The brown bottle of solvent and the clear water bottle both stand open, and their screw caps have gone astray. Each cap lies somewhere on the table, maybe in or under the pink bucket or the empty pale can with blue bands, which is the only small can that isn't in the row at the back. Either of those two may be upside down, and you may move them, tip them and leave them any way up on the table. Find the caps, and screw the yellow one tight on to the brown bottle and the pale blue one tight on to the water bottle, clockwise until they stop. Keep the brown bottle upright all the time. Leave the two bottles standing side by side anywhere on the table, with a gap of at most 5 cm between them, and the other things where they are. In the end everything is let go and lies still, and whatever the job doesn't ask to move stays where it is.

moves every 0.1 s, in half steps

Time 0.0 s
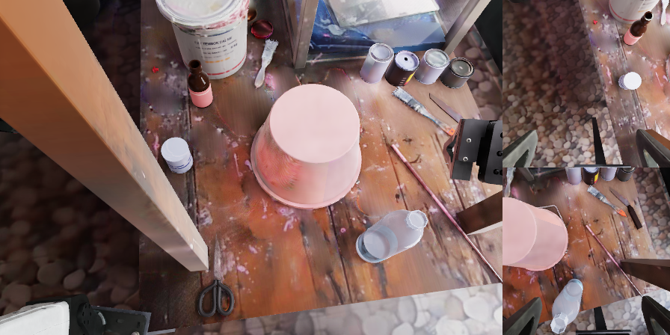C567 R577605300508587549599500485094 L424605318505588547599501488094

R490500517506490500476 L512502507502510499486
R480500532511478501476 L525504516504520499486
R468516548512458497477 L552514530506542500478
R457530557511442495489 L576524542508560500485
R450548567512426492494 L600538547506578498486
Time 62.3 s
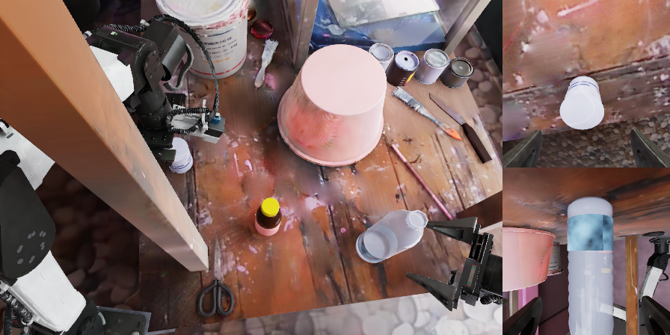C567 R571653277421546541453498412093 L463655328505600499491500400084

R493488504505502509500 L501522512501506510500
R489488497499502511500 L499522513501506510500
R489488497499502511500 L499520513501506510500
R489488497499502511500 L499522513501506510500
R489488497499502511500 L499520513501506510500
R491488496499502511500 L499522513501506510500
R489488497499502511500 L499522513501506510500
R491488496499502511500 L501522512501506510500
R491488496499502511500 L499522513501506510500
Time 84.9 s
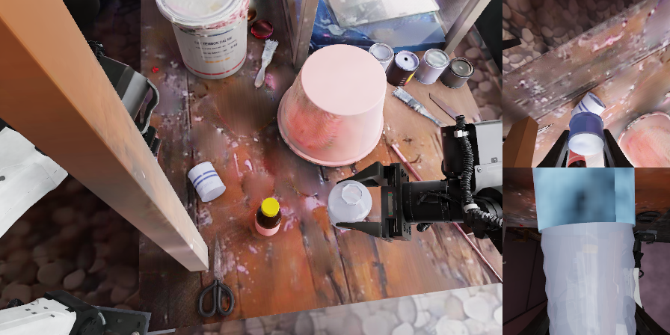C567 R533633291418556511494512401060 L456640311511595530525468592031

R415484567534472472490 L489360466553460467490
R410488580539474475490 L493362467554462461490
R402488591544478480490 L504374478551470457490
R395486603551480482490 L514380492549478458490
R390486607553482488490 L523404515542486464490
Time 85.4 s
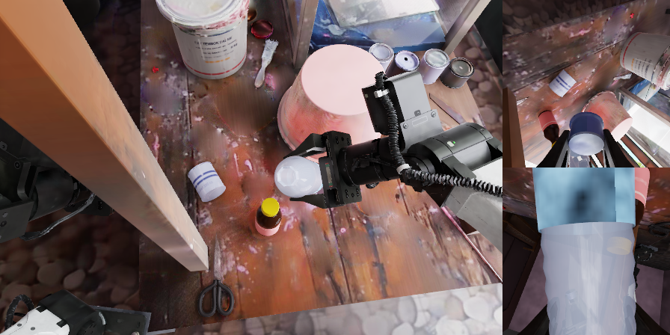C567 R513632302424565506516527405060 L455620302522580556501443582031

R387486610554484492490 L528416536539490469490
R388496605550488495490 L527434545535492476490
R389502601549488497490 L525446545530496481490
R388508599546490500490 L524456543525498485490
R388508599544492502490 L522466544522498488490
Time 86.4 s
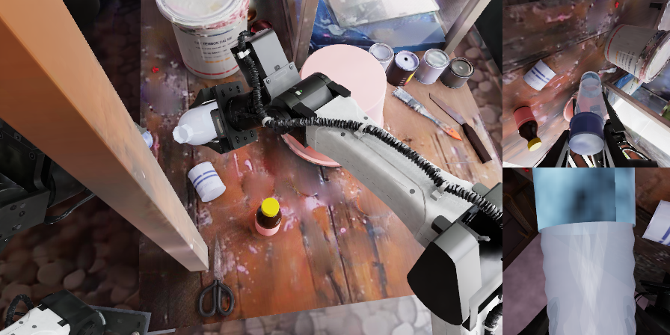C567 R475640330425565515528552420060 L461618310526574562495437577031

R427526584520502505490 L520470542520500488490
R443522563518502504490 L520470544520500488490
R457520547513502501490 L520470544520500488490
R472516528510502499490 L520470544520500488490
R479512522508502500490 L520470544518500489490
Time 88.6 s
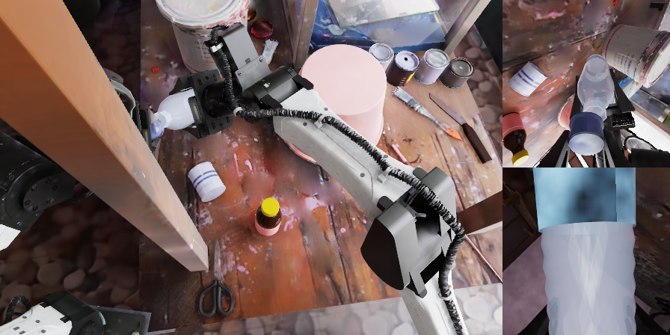C567 R466644339424562520527558423060 L463621317524574562494437577031

R499498504 L509476510511504493490
R499498504 L509476510511504493490
R501498504 L507476511511502493490
R501498504 L507478511509502495490
R501498504 L505480509509502495490
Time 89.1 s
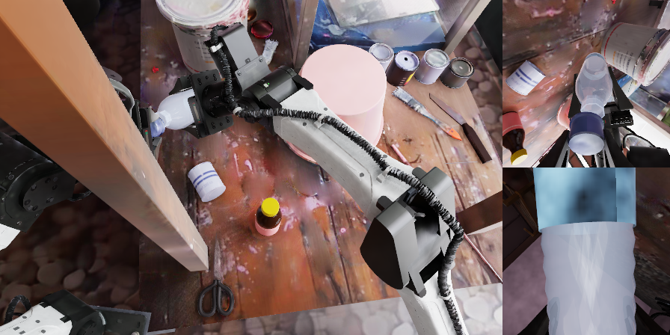C567 R466644339424562520527558423060 L463621317526573563494436577031

R501498504 L504480507509502495490
R501498504 L504480507509502495490
R501498504 L504482507507502496490
L504482507507502496490
L504482507507500496490
L504482507507500496490
L504482507507500496490
L504482507507500496490
L504482507507500496490
L504482507507500496490
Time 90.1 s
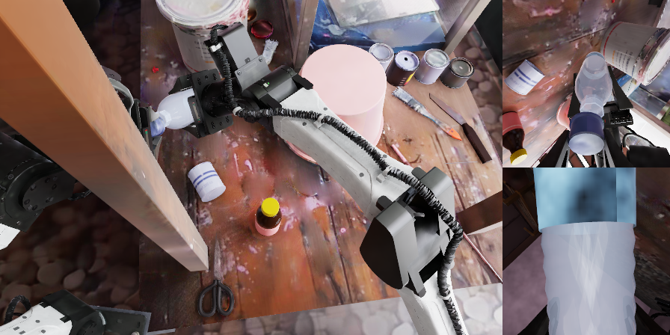C567 R466644339424562520527558423060 L464621317526573563494436577031

L504482505507500496490
L503484503505500496490
L502486501
L502488501
L502488501
L497494503508500498490
L491500505510500497490
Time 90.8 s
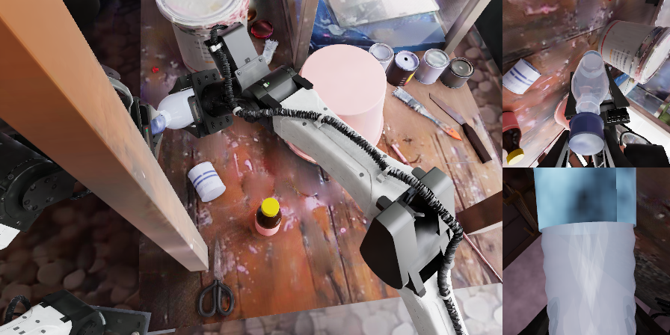C567 R466644339424562520527558424060 L464620318527571565493434575031

L492506508512498497490
L494510510512498499490
L502506516510500499490
L505506517508500500490
L505504519506500500490
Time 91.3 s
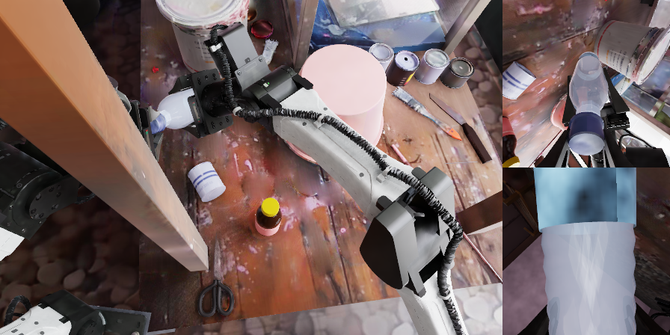C567 R466644339424562520527558424060 L464622320528568568492431572031

L506514521
R491486490501496504490 L504528524
R483474484504494505490 L505538526497500503490
R483472484504494507490 L504532522
R480464479505492509490 L502526514
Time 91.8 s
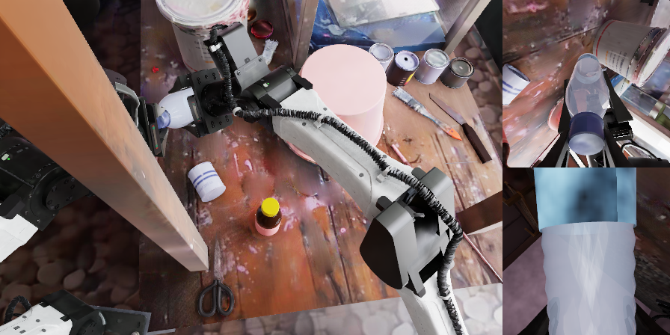C567 R466644340424562521527559424060 L465625323527568568491431572031

R476458473503490512490 L500524506497500503490
R473454468503488512490 L500526506495500505490
R470448465504486514490 L499526504495500505490
R469444461504484514490 L499528504495500505490
R466440459504484515490 L499532504493500504490
R463436456504482515490 L499532504493500504490
R463432454505482517490 L499534504493500504490
R463432454505482517490 L499534504493500506490
R463432454505482517490 L499534504493500506490
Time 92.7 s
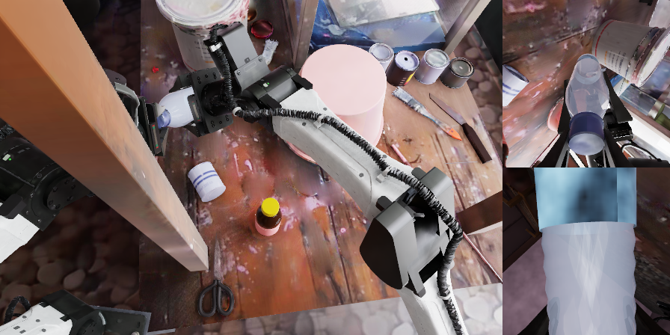C567 R466644340425562522527559424060 L465625324527567569491430571031

R463432454505482517490 L499534504498514521490
R463432454505482517490 L499534502504530536490
R463434454505482517490 L499534502509544549490
R463434454505482517490 L499534502511550557490
R463434454502482516490 L499534502512554561490
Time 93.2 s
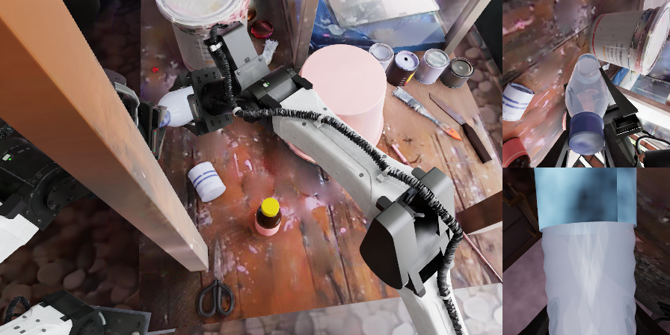C567 R466643341425562523526560425059 L464625324527567569519426565031

R464436452502480516490 L499534502513556563490
R464436452502480516490 L501534502513556565490
R464440452502482516490 L501534502513556565490
R464440452500482516490 L501532502515556562490
R466440451500482516490 L501530502515556562490
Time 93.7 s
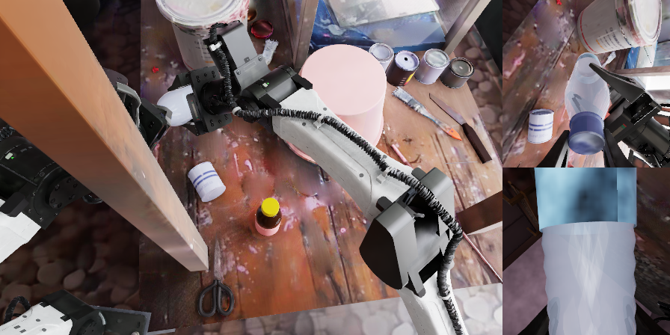C567 R465643341424561523527561425059 L464626324527568568562433542031

R467440453500482515490 L501528502515556562490
R467440453502482514490 L501526502515558562490
R467442455502484514490 L502526501515558562490
R467442455502484514490 L502526501515558562490
R467442453502482514490 L502526501517558562490
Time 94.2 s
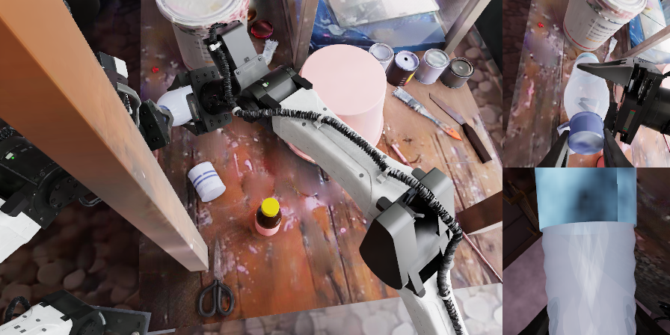C567 R465643340424561523527561425059 L464626324526569568590457509031

R467442453500482515490 L502524501517558562490
R467442453500482515490 L502524501517558562490
R467442453500482515490 L504524501517560562490
R467442453502482514490 L504524501517560562490
R467442453502482514490 L506524500517560562490
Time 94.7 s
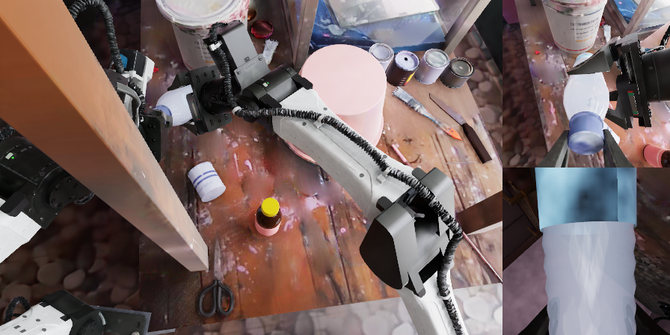C567 R465642341424561523526561425059 L464626325525569568596491474031

R467442453500482515490 L506524500516560560490
R467442453500482515490 L506524500516560560490
R467442453500482515490 L508524500514560560490
R467442453500482515490 L508524500515562562490
R467444453502482514490 L510524499515564562490
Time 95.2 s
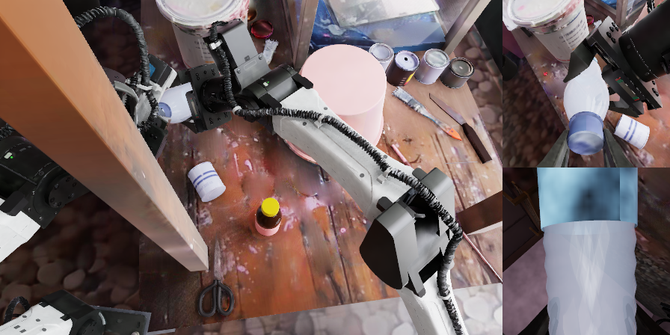C567 R465641342424560525525563426059 L463624326524567570585521451031

R500500500500500500490 L500500500500500500490
R500500500500500500490 L500500500500500500490
hold
R499500496 L503504497
R502504499 L503502495499502502490
R504508501498500499490 L502498493499506504490
R507514504497502497490 L502496491502508508490
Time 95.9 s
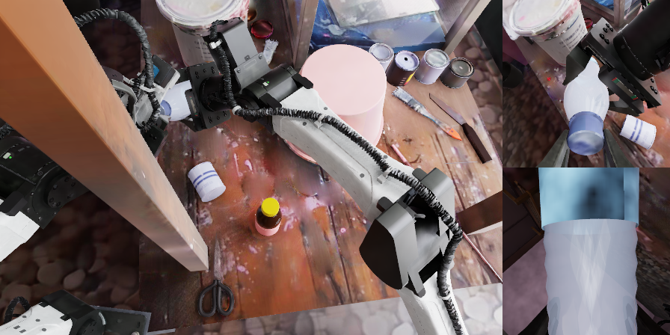C567 R465641342424559526524563427059 L463624326525566571582525449031

R510516506 L501496489503510510490
R513522509496504495490 L501494487501512512490
R518530512496506493490 L500496485502514516490
R520536513495506491490 L500494484503516518490
R523540517494508491490 L499494482503518520490
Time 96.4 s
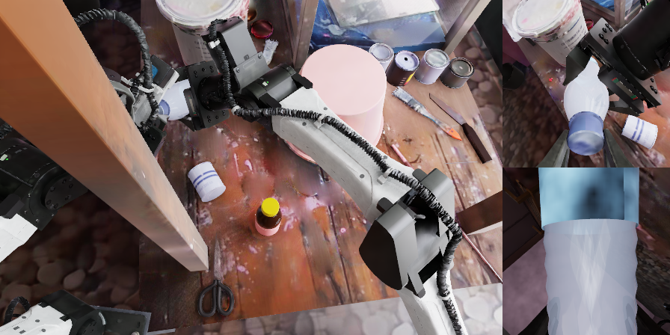C567 R464640342423558526524564427059 L463623326524566572582526449031

R528546517493508489490 L497492482503518520490
R532552520492510488490 L497492480503518518490
R537558523490510486490 L496492478501518518490
R540562524489512484490 L498490476501516518490
R545568527489512484490 L498490476500516516490
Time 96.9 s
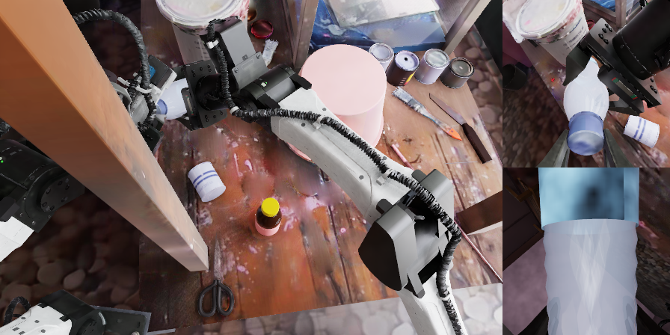C567 R463639342422557526524565428059 L462622326524565572581527449031

R550574530489514482490 L499490473500516516490
R553580533488516480490 L498488471500516516490
R555584535488516480490 L498488471500516516490
R500500500500500500490 L500500500500500500490
L500500500
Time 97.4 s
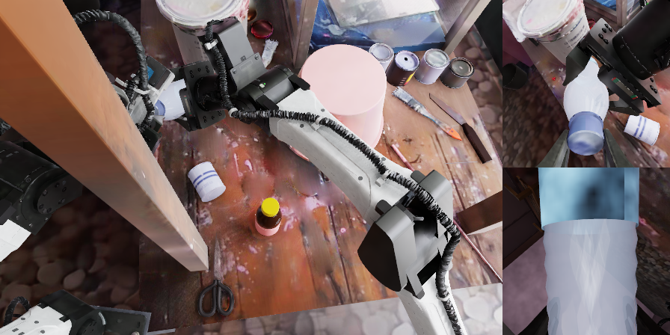C567 R462638341422557526524565428059 L461622325523565572582528449031

R508502508
R509504510 L505500496
R509504510 L506500498500502500514
R509504510 L506500498500502500512
R511506509 L506502498500502500534
R519518516499506496490 L506502498500502500523
R527524524496510495490 L506502498498502501512
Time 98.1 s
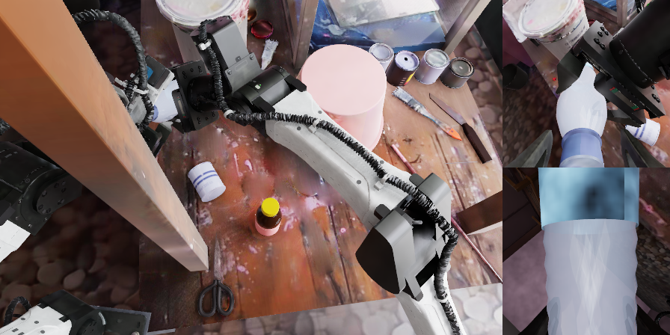C567 R459636339419554523525566429059 L461621325523565573582528449065

R531526529498512492490 L505502496
R531526531498512492490 L501506489495502504500
R531526531498512492490 L497510482493502504500
R531526531498512492490 L489506466489502505506
R531526531498512492490 L483500451488502508506
R534524526496510493490 L464476443487496506526
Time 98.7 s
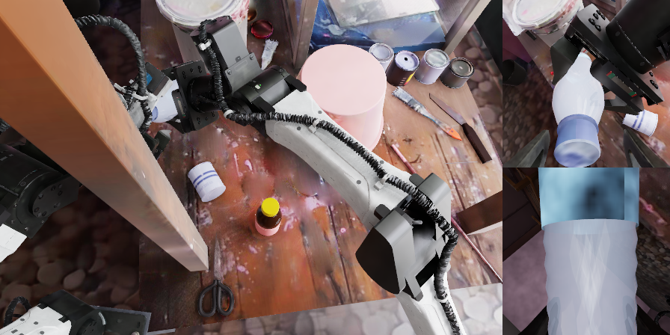C567 R459635338419554523525566429059 L459623322521569569581528448076

R534524520494510493490 L450454445491490505524
R544518494488504493490 L421434468496476499512
R560514475479502493490 L394432485496462495500
R589498447469500492490 L383442505498454492500
R609468427465500493490 L392450513497454490500
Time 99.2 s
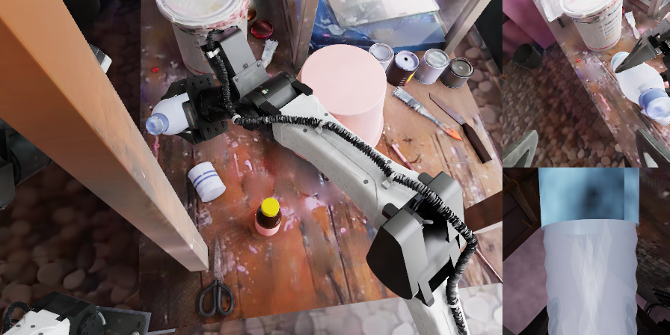C567 R465640333421559515529558424059 L441610320507568573590528466093

R622452415459502495490 L423464513497466490500
R627452410455502496490 L449476512497476490500
R631474410446504492490 L480490503495490491500
R635498411437506488490 L496496499496496493500
R640514419430510488490 L502490501502498493500
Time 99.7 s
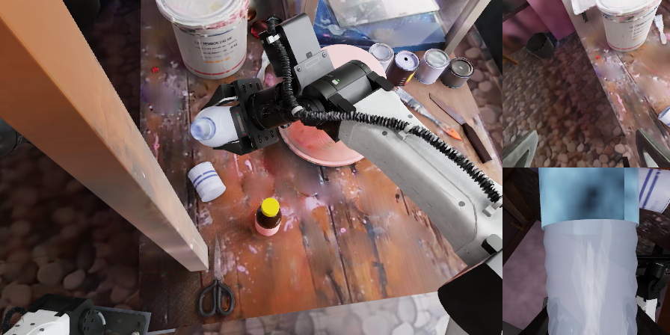C567 R484628320421561504529544415059 L432606322499567574594526478093

R642518420428512488490 L502482508507498494500
R640512427432514496490 L502482508507496494500
R634506430436516503490 L502482508507496494500
R621514434444512515490 L504482507507498494500
R607524438449510526490 L502482508506496492500
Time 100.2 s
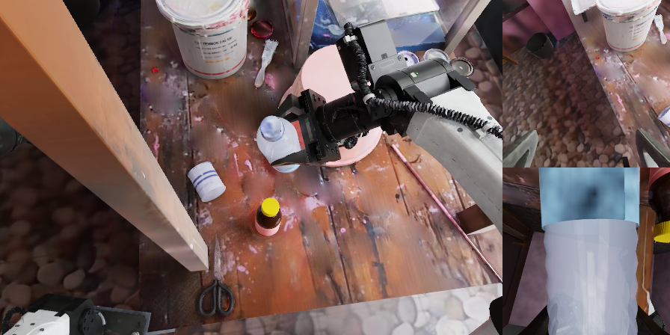C567 R510629312419558492519514403059 L432606322499567574594526478093

R587544454464506535490 L502482508507496494500
R568556467476502540490 L502482508507496494500
R549560474485502535490 L502482508507498494500
R538560479489504530490 L502482508507498494500
R526558482489504520490 L502482508507498494500
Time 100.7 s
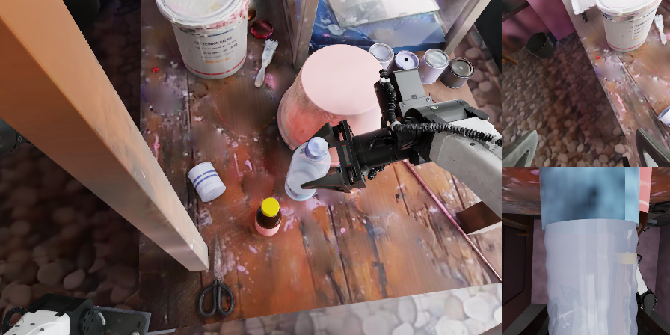C567 R521641307410541488515505401059 L432606322499567574594526478093

R521556484488504509490 L504482507507498494500
R515546488487502506490 L504482507507498494500
R513548486484502502490 L504484507505498495500
R515548486482502501490 L504484507505498495500
R516550483477504498490 L504484507505498495500
